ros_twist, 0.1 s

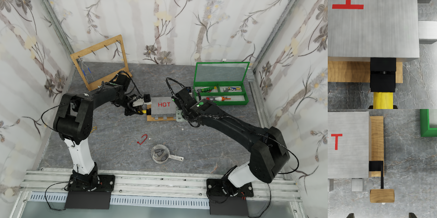R 299 -104 143, 51 4 -86, 7 -100 0, 49. L 350 115 61, 4 -57 -82, -100 -8 1, 16. Camera -149 -6 903, 53 0 -85, 3 -100 1

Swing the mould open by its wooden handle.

right_twist: {linear: {x: 0.007, y: 0.000, z: -0.027}, angular: {x: -0.02, y: 0.02, z: 0.00}}
right_gripper: {position: 0.050}
left_twist: {linear: {x: 0.000, y: 0.000, z: 0.000}, angular: {x: 0.00, y: 0.00, z: 0.00}}
left_gripper: {position: 0.000}
